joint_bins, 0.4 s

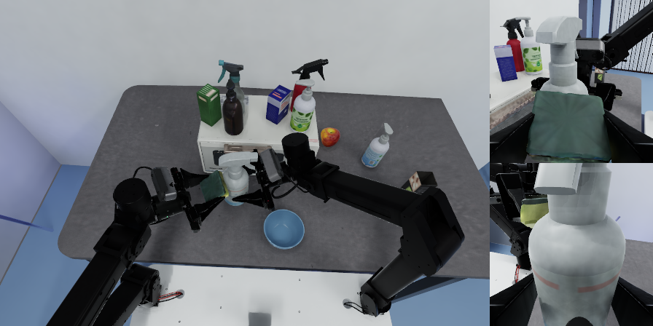R joints 40 94 60 9 -63 -25, 227 76 217, -24 95 -19, 97 25 1, 63. L joints -15 34 27 2 49 6, 198 117 265, 44 -89 -6, -90 -44 -2, 58. Camera -125 41 845, 56 1 -83, 3 -100 1

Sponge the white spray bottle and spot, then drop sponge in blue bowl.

128 128 129 127 128 127 62 134 126 114 140 135 129 50
